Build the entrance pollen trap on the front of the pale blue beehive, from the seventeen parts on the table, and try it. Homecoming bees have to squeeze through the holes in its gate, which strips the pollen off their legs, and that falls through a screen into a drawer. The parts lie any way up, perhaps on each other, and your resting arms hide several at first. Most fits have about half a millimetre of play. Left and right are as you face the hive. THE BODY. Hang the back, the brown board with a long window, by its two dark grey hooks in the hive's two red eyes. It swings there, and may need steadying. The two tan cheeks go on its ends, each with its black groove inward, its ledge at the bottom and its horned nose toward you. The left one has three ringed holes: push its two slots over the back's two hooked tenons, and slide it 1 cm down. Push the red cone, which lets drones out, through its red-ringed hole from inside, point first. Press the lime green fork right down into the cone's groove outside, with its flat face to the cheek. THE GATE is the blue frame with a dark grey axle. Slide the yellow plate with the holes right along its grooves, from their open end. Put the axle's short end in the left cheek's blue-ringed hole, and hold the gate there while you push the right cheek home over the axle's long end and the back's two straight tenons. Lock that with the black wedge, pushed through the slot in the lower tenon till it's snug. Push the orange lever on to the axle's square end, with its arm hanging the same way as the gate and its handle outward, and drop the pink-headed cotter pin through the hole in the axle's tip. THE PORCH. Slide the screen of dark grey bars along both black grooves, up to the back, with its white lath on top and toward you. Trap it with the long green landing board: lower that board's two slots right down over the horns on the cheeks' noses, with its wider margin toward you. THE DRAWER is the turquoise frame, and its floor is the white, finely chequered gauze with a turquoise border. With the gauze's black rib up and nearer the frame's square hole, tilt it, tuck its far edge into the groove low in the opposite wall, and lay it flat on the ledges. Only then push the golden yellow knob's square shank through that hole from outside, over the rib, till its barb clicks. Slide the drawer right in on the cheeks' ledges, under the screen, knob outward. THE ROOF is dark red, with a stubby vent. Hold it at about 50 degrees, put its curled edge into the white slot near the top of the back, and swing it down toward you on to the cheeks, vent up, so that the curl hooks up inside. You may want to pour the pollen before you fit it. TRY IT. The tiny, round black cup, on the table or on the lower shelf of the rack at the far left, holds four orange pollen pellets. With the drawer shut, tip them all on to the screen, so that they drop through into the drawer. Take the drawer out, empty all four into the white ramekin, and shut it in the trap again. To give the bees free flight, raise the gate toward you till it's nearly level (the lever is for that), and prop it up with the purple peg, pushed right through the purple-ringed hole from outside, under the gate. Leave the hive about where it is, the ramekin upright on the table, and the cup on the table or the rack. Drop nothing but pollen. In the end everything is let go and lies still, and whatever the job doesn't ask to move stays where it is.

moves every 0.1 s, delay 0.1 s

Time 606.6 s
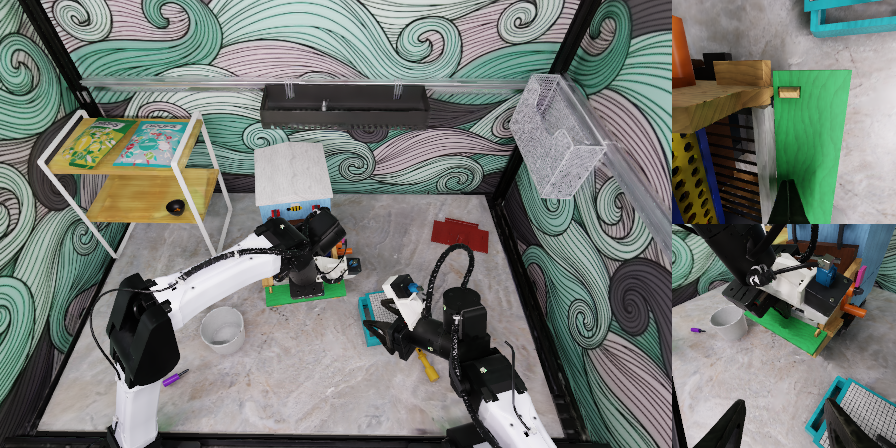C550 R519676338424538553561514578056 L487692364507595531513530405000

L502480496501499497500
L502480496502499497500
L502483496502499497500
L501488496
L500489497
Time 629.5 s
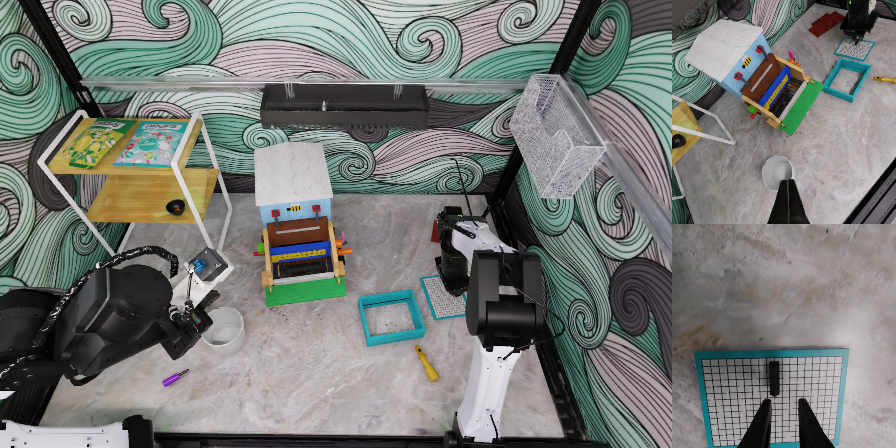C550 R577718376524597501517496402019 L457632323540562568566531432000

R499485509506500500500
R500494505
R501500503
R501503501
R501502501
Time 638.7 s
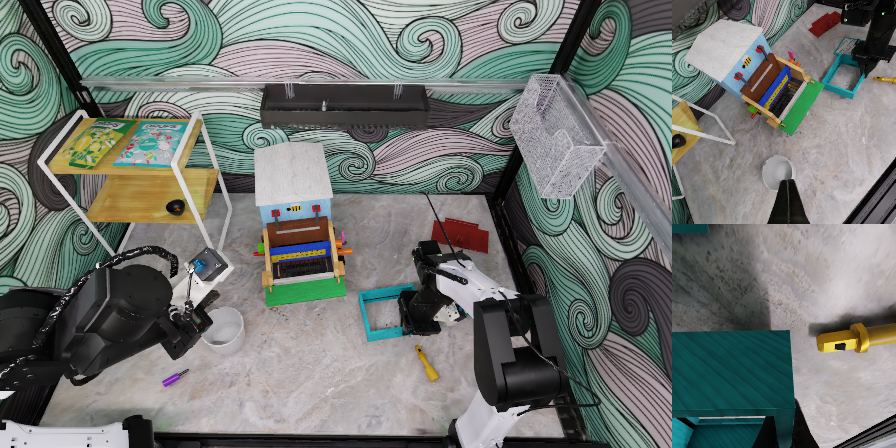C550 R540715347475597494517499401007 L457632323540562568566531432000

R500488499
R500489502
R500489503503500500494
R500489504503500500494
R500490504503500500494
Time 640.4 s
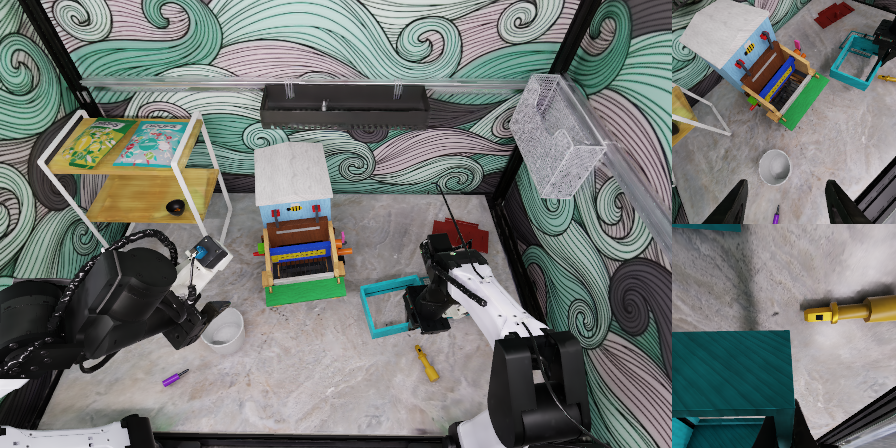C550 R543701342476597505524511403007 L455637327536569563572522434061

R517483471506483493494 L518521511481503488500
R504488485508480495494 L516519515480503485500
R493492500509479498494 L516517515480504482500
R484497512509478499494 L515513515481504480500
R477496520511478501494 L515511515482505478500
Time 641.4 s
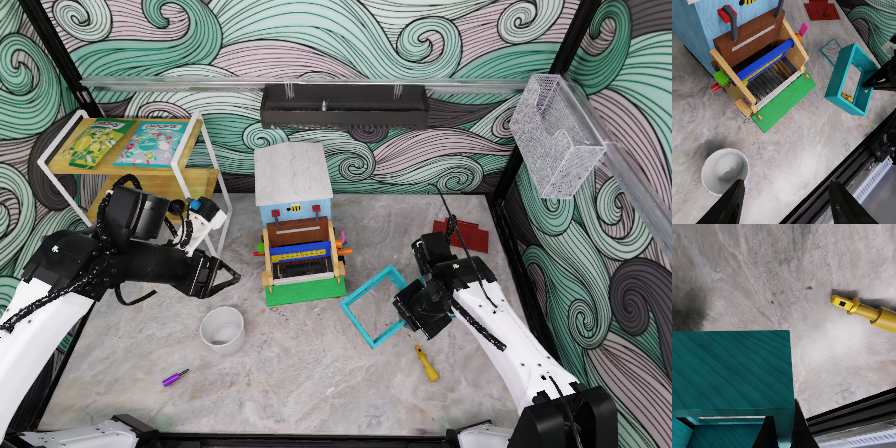C550 R534691342474595518563531429007 L454648345558573537577467445061

R460485527517478506494 L518501504497507487500
R458483527518477507494 L519501502499506491500
R456481526519477507494 L517502502499505493500
R454481526520477508494 L514501501500504495500
R452480527520477508494 L512500500499504495500
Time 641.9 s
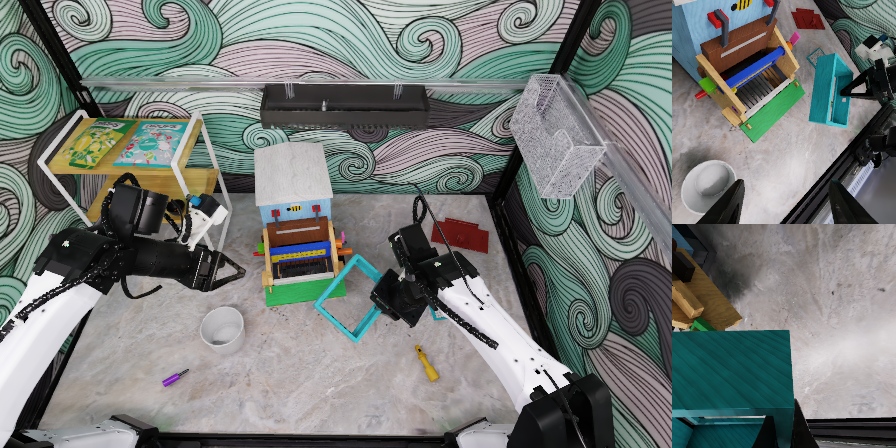C550 R520685347463589525577545455007 L456649347563569535573461444061

R451480530522478509494 L510500498499504495500
R450480532523479510494 L509500498499503496500
R450479531524480511494 L509500498499503496500
R449477530524480512494 L509500498499503496500
R447474529525480513494 L508500498499503496500
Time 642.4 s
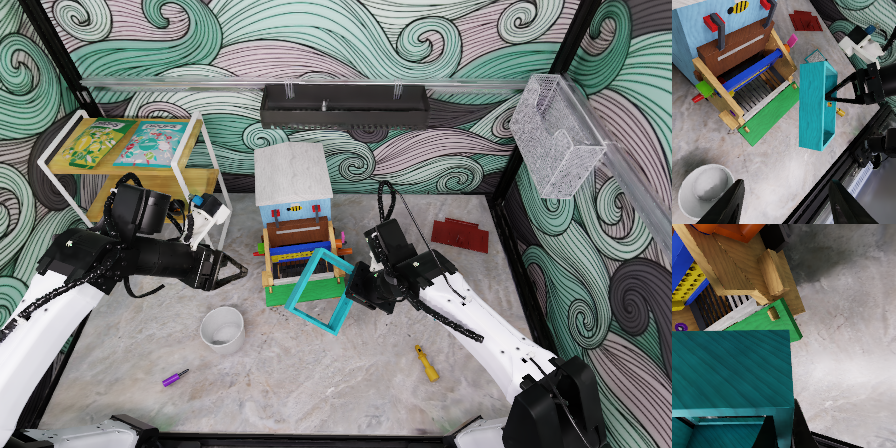C550 R504681353448580531581557486007 L458649347566568534571460443061

R448472527525481513494 L505499498499502497500
R458475523521485511494 L503499499
R463475521519487511494
R467476519518489510494
R467477517517489510494
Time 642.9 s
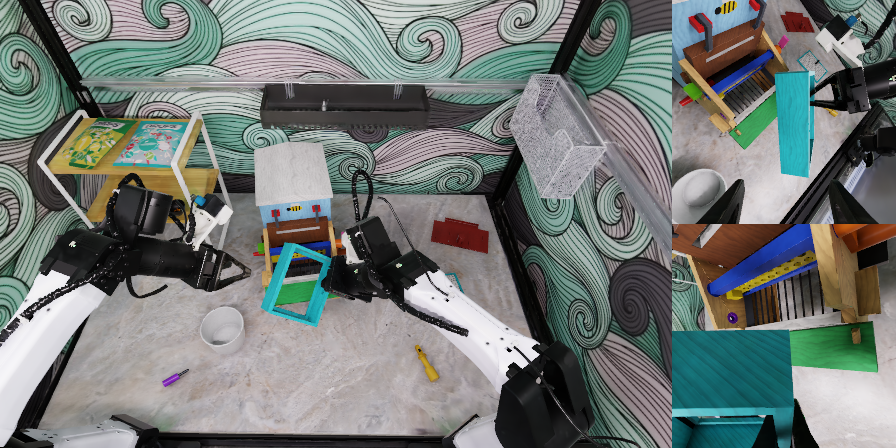C550 R493678356439572534577563506007 L459649346568566533569458442061

R469478516516490510494
R473479515515491509494
R476480515514492509494
R478480514513493508494
R478481513512493508494
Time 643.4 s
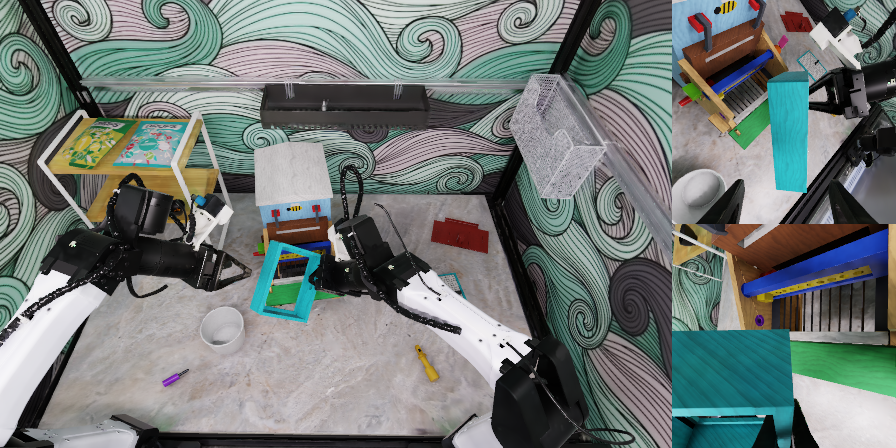C550 R488675357433566534574565518007 L459649346568566532569457442061

R478481512512493508494
R478481512512493508494
R481482512511495507494
R484483512510496507494
R486484512509497507494
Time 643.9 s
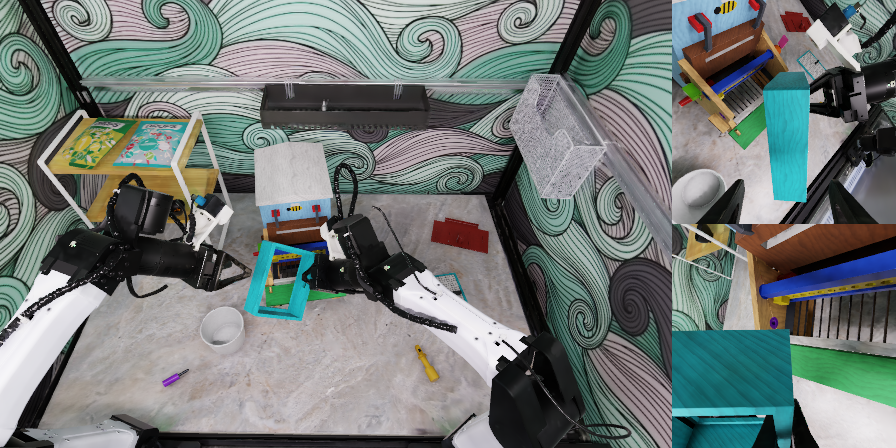C550 R485674357431564534572566523007 L459649346568566532569457442061

R487485512509497506494
R488486512508497506494
R488487511508497506494
R489487510507497506494
R491488508506498505494
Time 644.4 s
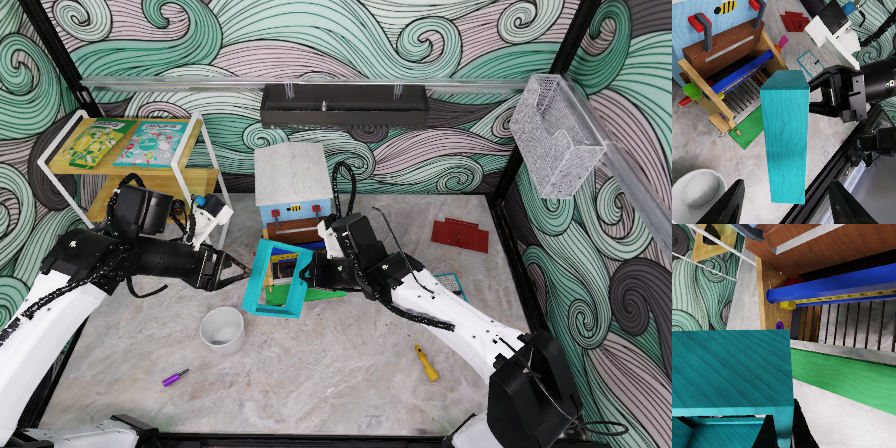C550 R483673358429561535570567527007 L459649346568566532569457442061

R494489506505499504494
R497492505504500503494
R499496503
hold
hold
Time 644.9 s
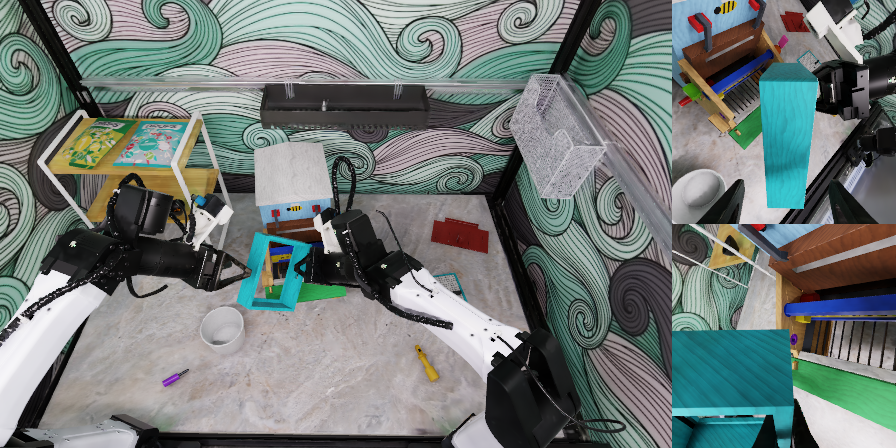C550 R481670360426556537567568531007 L459649346568566532569457442061

R502502499
R502503499
R502503499
R502503499
R501502499
R501503499
R501502499
R502503499
R502502499 L501501501
R502502499 L503502502500500501500
R501502499 L505504503
L507505504501501501500
L507505506
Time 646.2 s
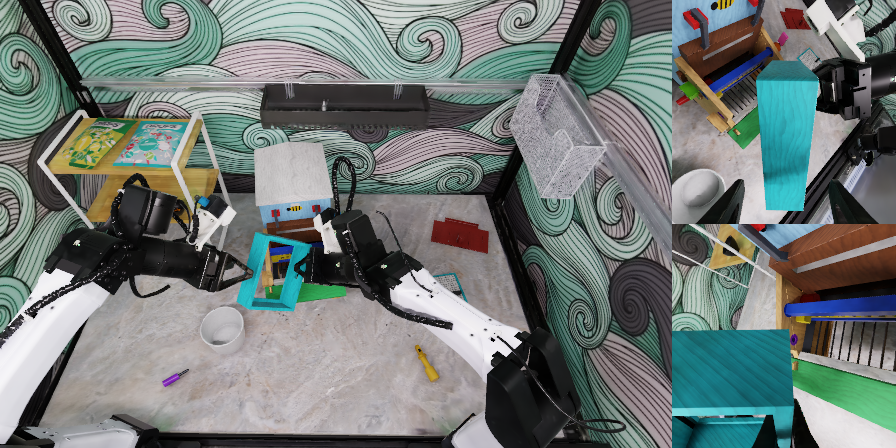C550 R481670360426556537567568531007 L460650346567567531569458442061

L507505507
L506505508
L507504507
L507504508
L507504508
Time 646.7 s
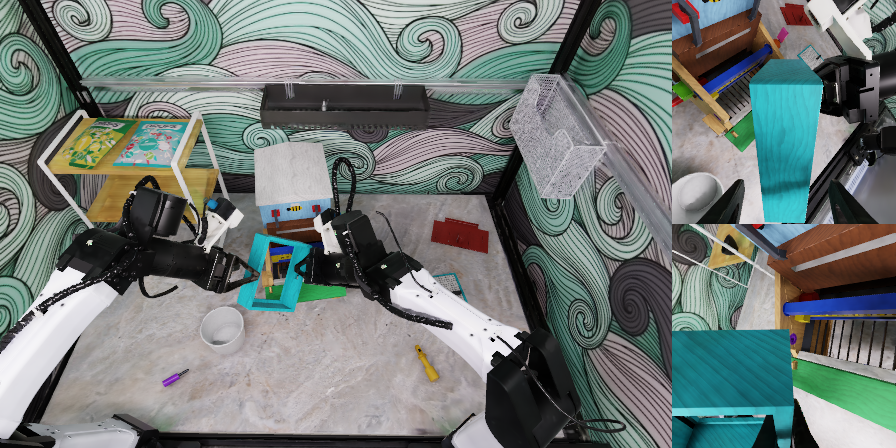C550 R481671360426556537567568531007 L462653347567568530569458441061

L507504508
L507504508
L508504508
L508504508
L507503508
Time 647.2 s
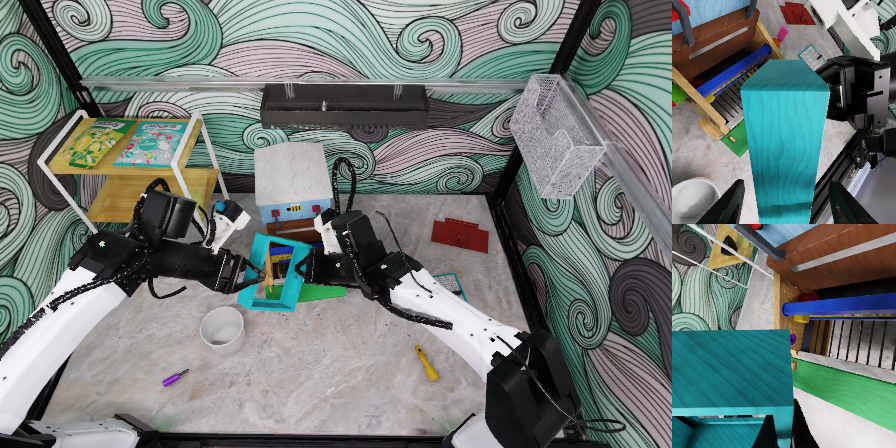C550 R481671360426557537567568530007 L465655348567568530569458441061

L505501507
L503499506
L502499505
L502499504
L502499503
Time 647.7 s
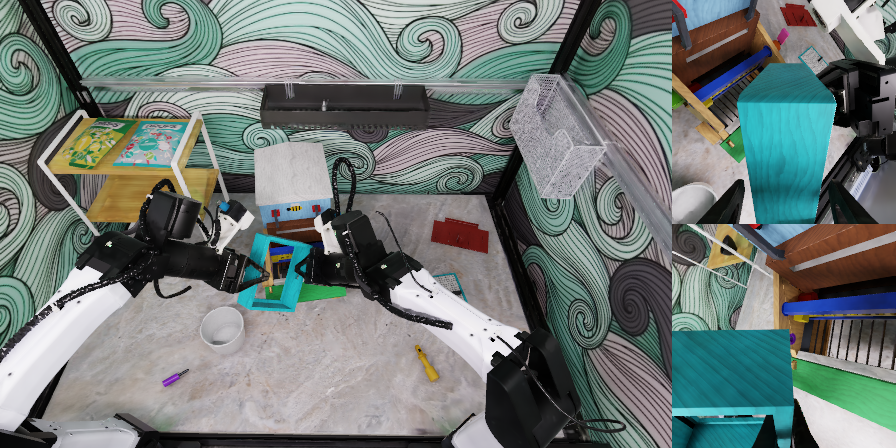C550 R481671360426557537567568530007 L465656349567568531570458441061

L501498502
hold
hold
hold
L500501500500500500460
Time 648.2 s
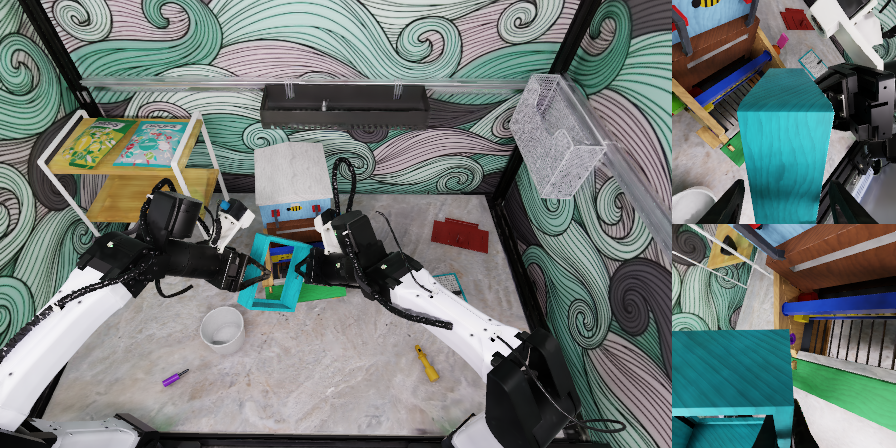C550 R481671360426557537567568530007 L466656350567567532569459441061

L500501500500500500460
L500500500500499500460
L500500499500500500462
L500500499500500500462
L500500499500500500462
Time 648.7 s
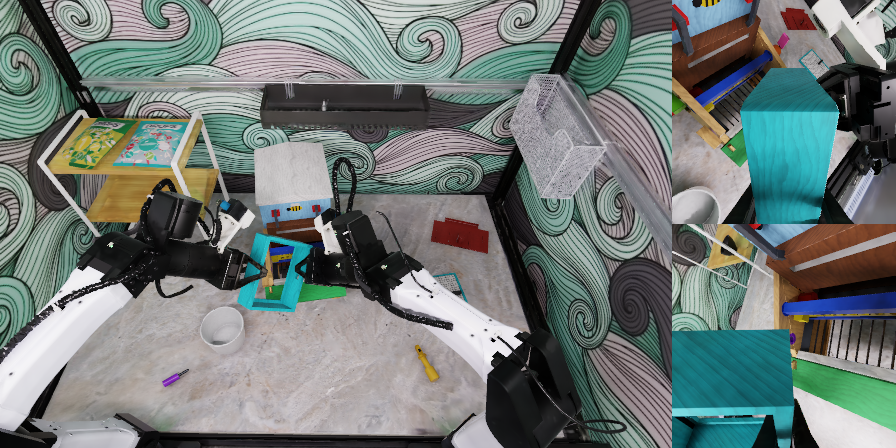C550 R481671360426557537567568530007 L466656350567567532569459441039

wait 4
R500499500500500500514
R500499501500500500513
R500499501500500500510
L500497500
L500496500
L500496500
L500496500
L500496500
L500496500
L500496500
L500496500
L501496500
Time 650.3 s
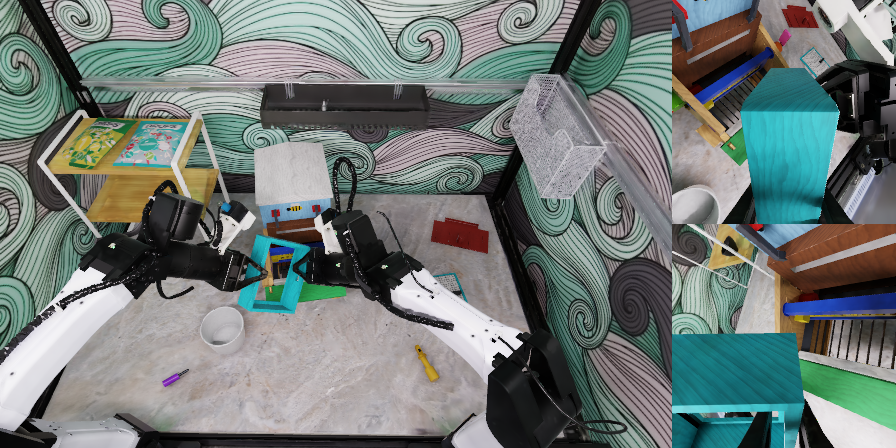C550 R481670360426556537567568530019 L466657350566568532570459441039

L501496500
R500502500 L501497500
R500502499
R500502499
R500502499
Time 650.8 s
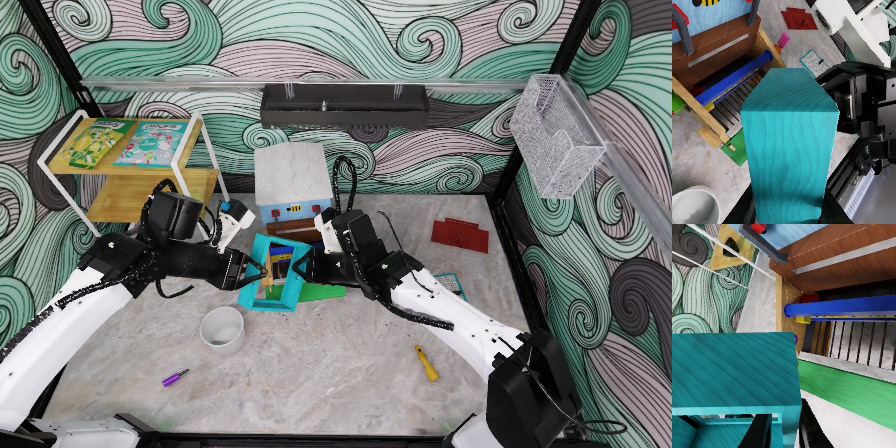C550 R481670360426556537567568530019 L466656350567567532570459441039

R500502500
hold
R502499499
R505497497
R513491493
R520483489
R523478487
R523478487
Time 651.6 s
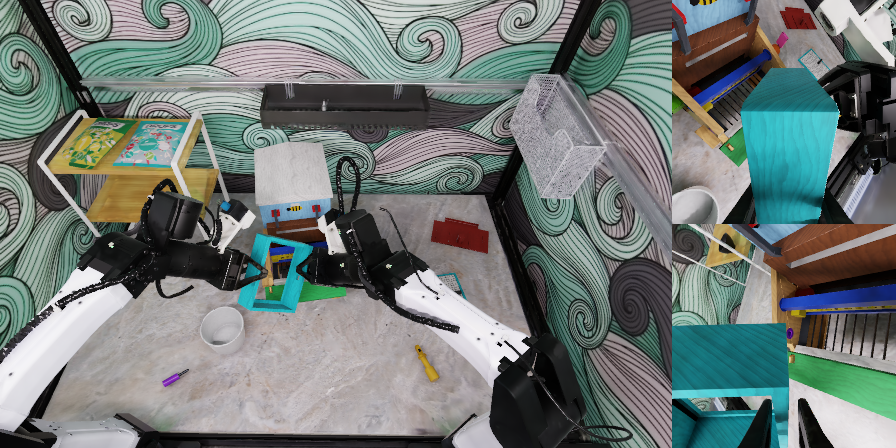C550 R485667358427557537568568529019 L466656350567567532569459441039

R514487489
R508495492
R504499495
R503498497
R502497498
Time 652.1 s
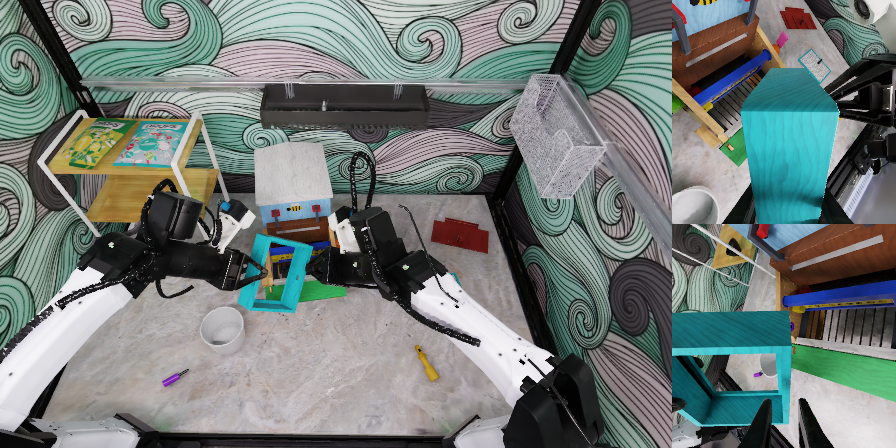C550 R489665356427557536567568529019 L466656350567567532569459441039

R502497498
R502496498
R502497499
R501498499
hold
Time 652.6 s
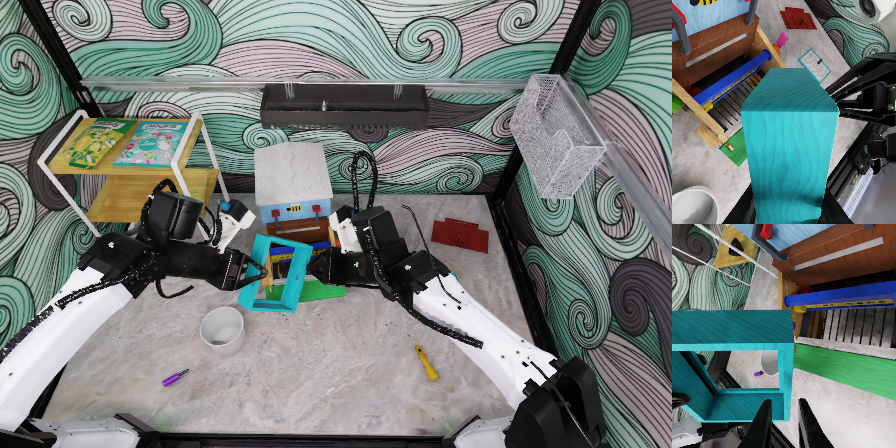C550 R489663356426556536567568531019 L466656350567567532569459441039

hold
hold
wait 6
R503503503498502499513
R506505506497504498513
R511508511495507497508
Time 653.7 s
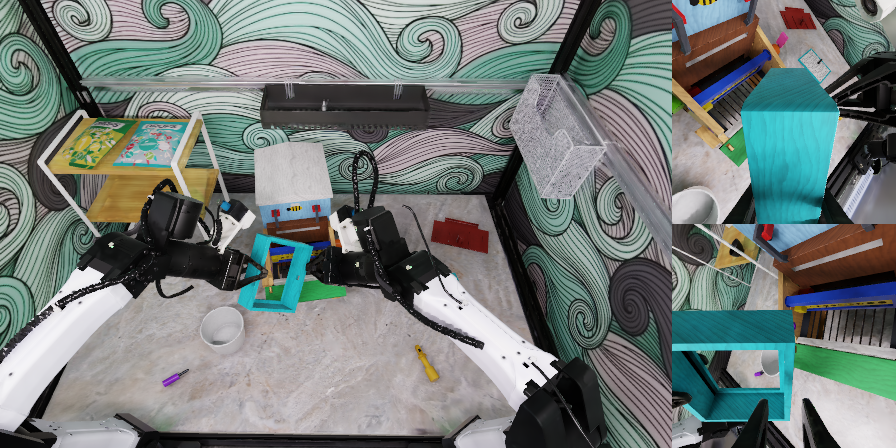C550 R489664355426557536567568530031 L466656350567567532569459441039

R516510516493510497500
R520511520492513496500
R520512522491515496500
R522514522490516495500
R524516522489517495500
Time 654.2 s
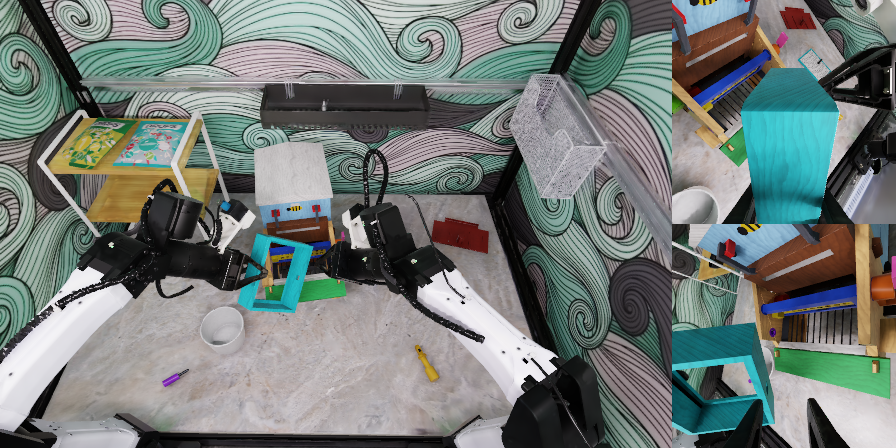C550 R496667360433562540572567517031 L466656350567567532569459441039

R529518524487519494500
R533520525486522494500
R537524526485523493500
R538527525485524492500
R529523519488519494500
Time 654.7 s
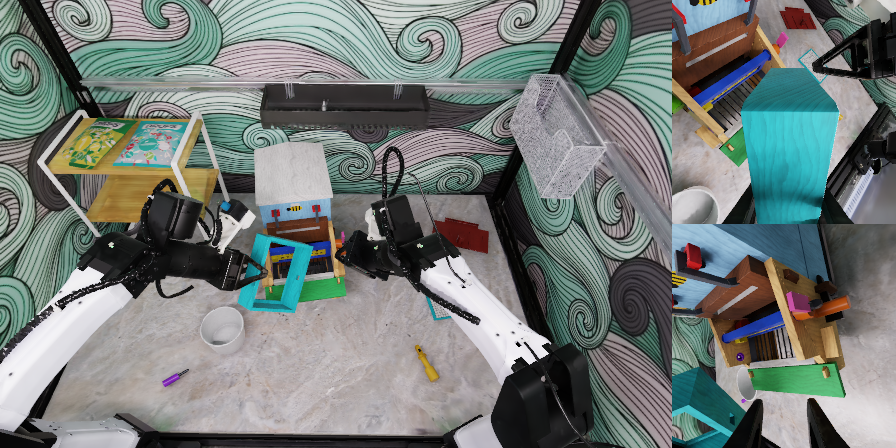C550 R507672369446572544577563490031 L466656350567567532569459441039

R529524517489519493500
R532525518488520493500
R528521516490517494500
R532524517489519493500
R535525515489520492500
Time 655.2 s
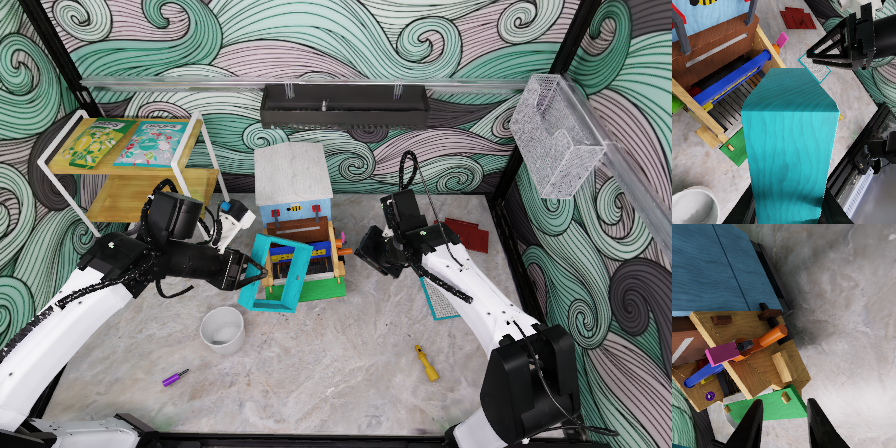C550 R517680374460580544576556468031 L466656350567567532569459441039

R530521513491517493500
R534523512490519493500
R537525511489520492500
R532522510490518493500
R536524509489519492500
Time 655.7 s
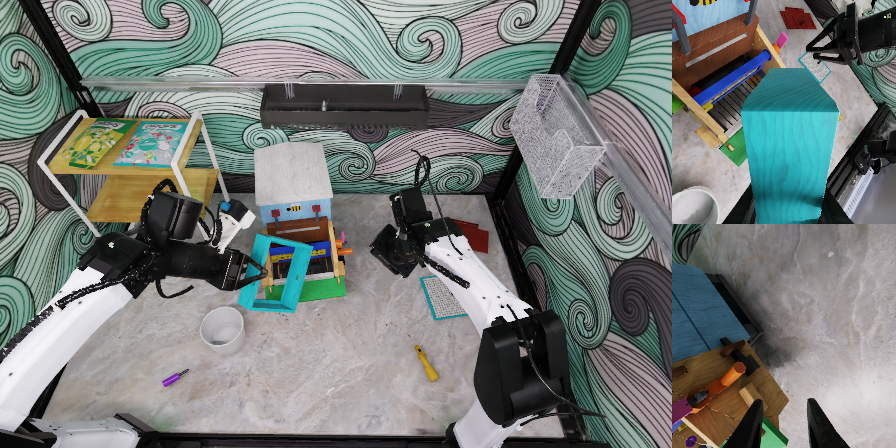C550 R528687379474587543571547447031 L466656350567567532569459441039

R539525506488521491500
R534521505490518492500
R538524503489519491500
R541525501488520491500
R536522501489518492500
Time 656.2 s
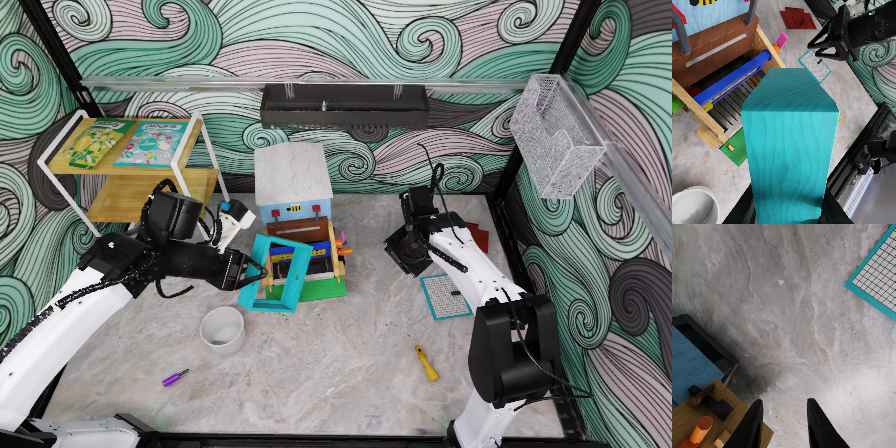C550 R540694381489592537560536429031 L466656350567567532569459441039

R540524499489519491500
R542524497488520490500
R536521497489518490500
R541522495488519489500
R543523492487520489500
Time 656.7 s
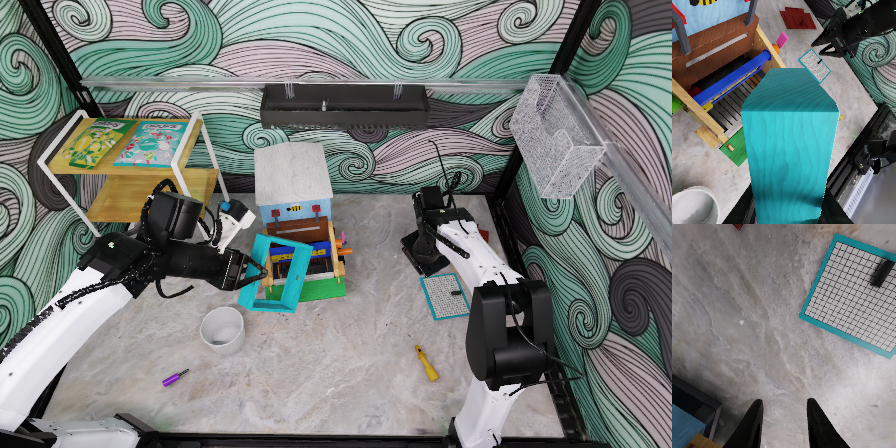C550 R551699382501595530548526416031 L466656350567567532569459441039

R538520491489517490500
R543522489488519489500
R541521486487519489500
R537520487488517489500
R536519486488516490500
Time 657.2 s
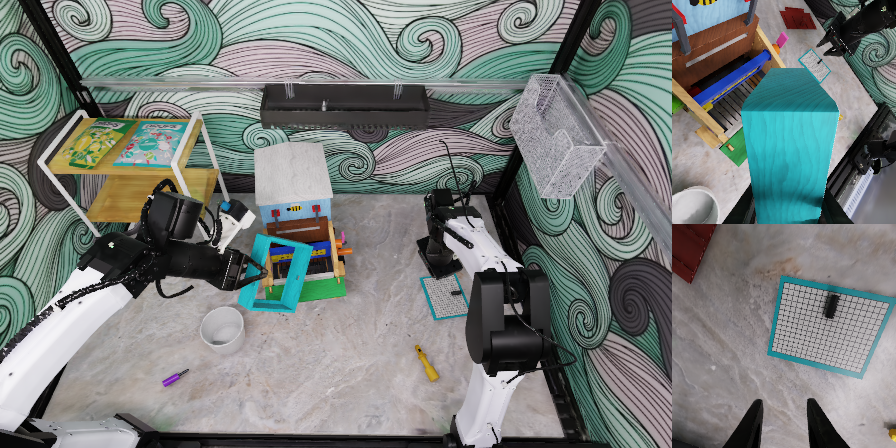C550 R564705381513597519532514406031 L466656350567567532569459441039

R532517485489514490500
R529515486490513491500
R526514486490511491500
R521512488491509492500
R517512489492507493500
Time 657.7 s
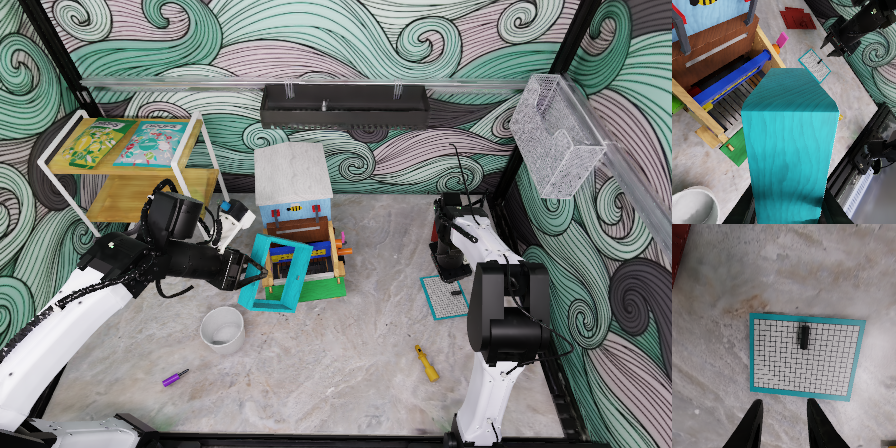C550 R571709380520597513521508403031 L466656350567567532569459441039

R515513489492505494500
R515515489492505494500
R514515489492504494500
R513516489492504495500
R512517489493503495500
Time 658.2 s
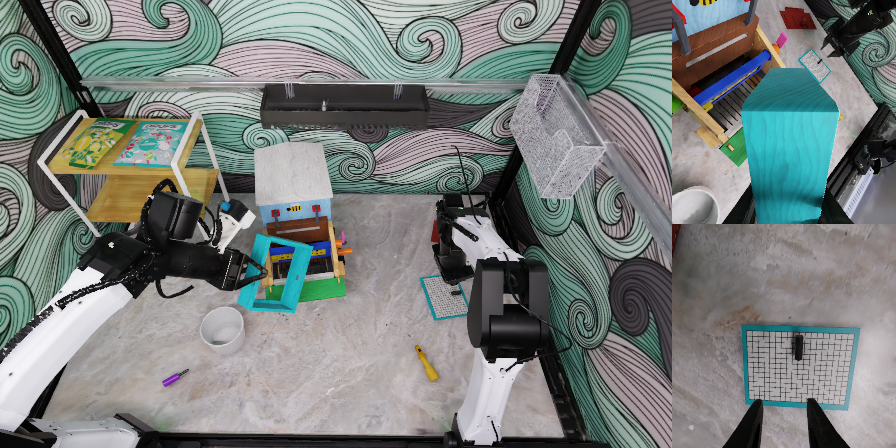C550 R573710380521597511519506402031 L466656350567567532569459441039

R511515489493503495500
R511515488493503495500
R510514488492503495500
R510513488492503495500
R510513487492503495500
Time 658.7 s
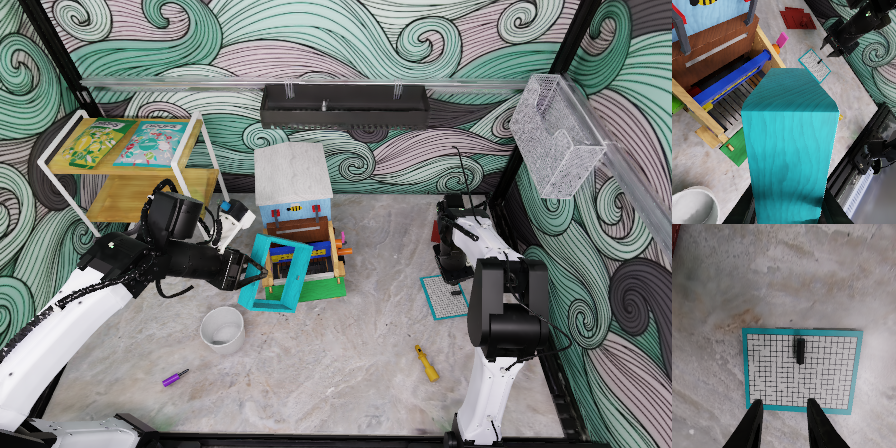C550 R573711380521597511519507402031 L466656350567567532569459441039

R510512487492503495500
R508510489494502496500
R505506491495502497500
R503503493497501498500
R501501496
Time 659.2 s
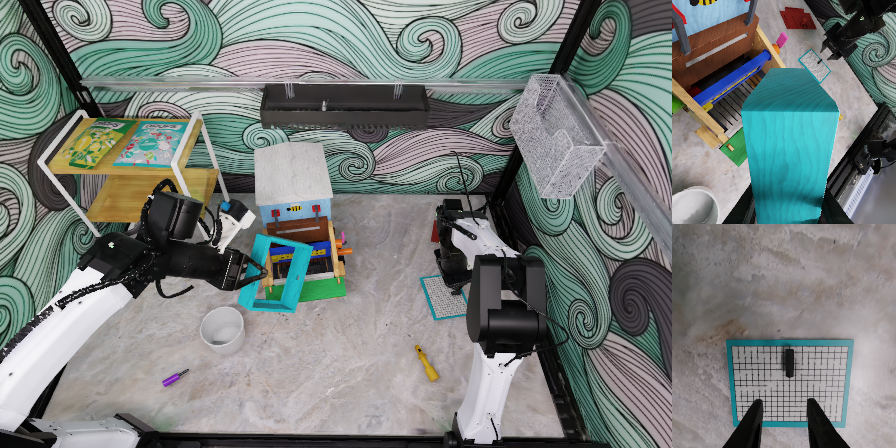C550 R576714378526596505517501401031 L466656350567567532569459441039

R500500498
hold
hold
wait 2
R501506501
R503512501
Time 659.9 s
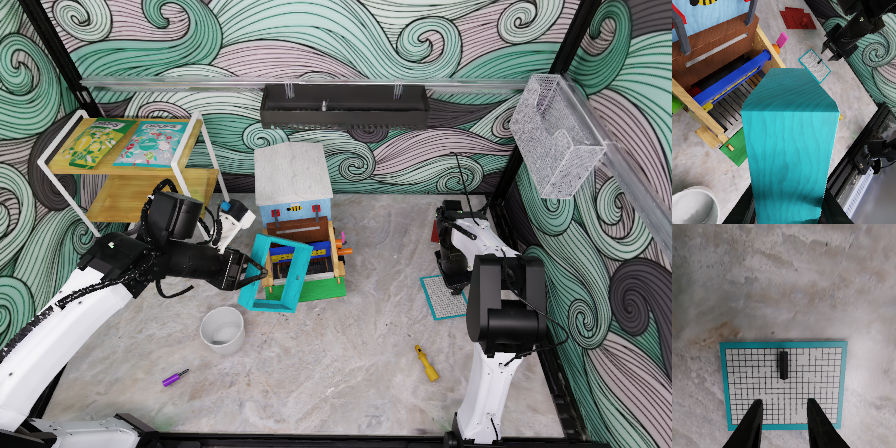C550 R576714377526596504516500401031 L466656350567567532569459441039

R504517502
R505518505
R504514507
R503508508
R502504507
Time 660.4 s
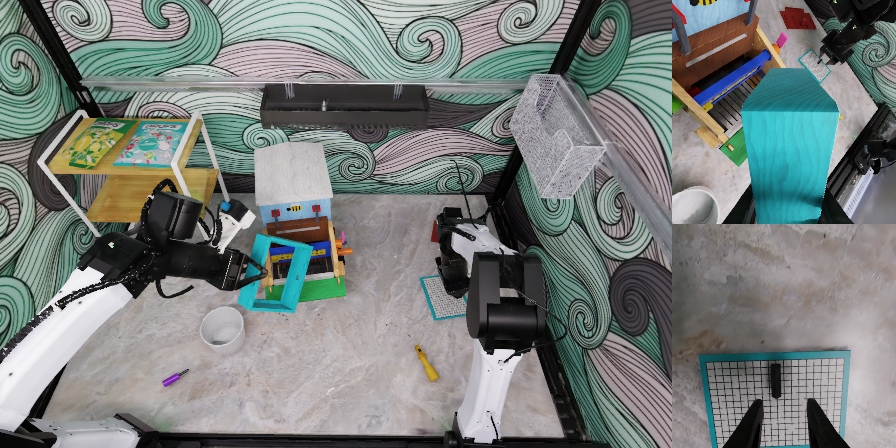C550 R577720376526596503515499401031 L466656350567567532569459441039

R502505506
R502508505
R502510505
R503511505
R502509505
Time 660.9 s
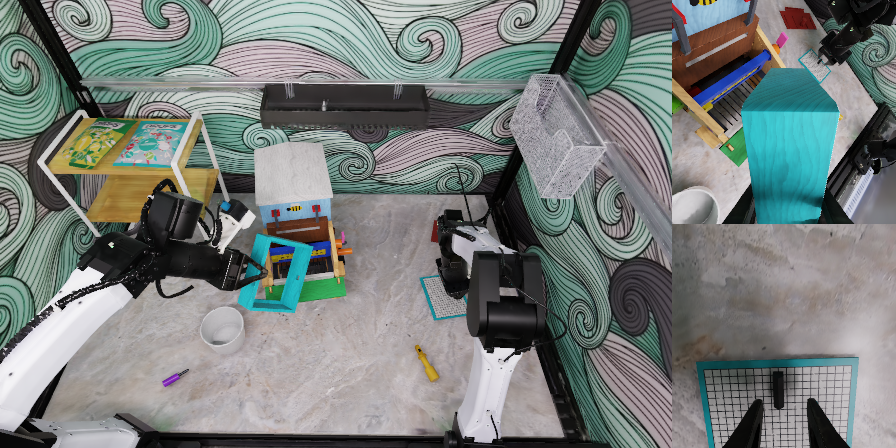C550 R578723376526596503515499401031 L466656350567567532569459441039

R502507505
R502507505
R501505505
R501504505
R501502505
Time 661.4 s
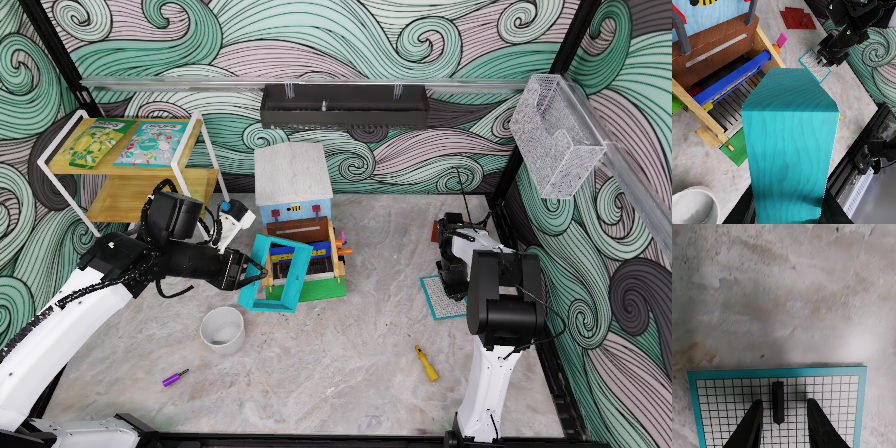C550 R579725377526596504515500401031 L466656350567567532569459441039

R501501505
R500501504
R500501504
R500501504
R500501503
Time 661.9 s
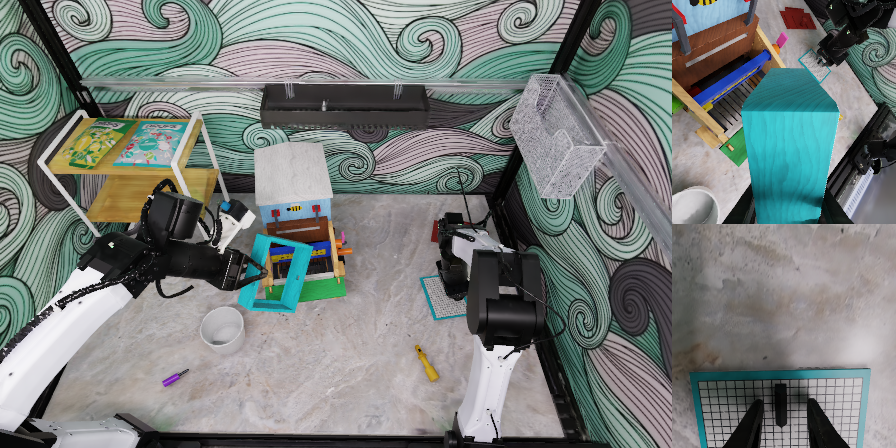C550 R579725377526596504516500401031 L466656350567567532569459441039

R500500502
hold
hold
hold
R499499501500501501468
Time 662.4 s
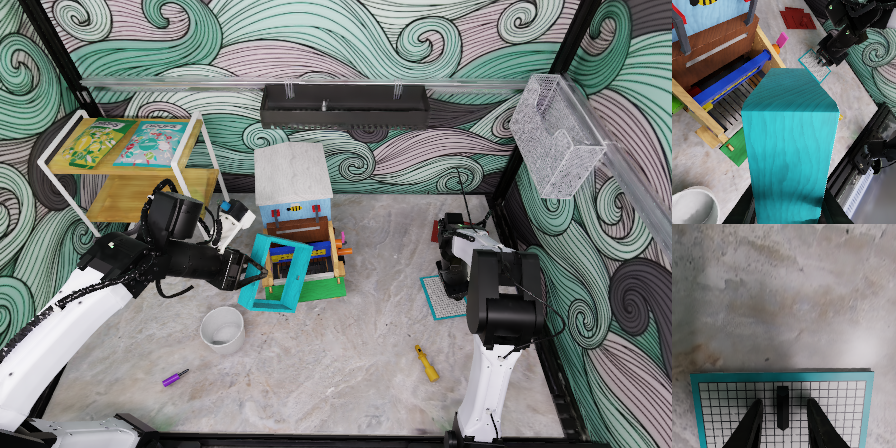C550 R579725377526596504517500401031 L466656350567567532569459441039

R499499501500501501468
R499499501500500501487
R499500500500500501493
R499500500500500501493
R499500500500500501493
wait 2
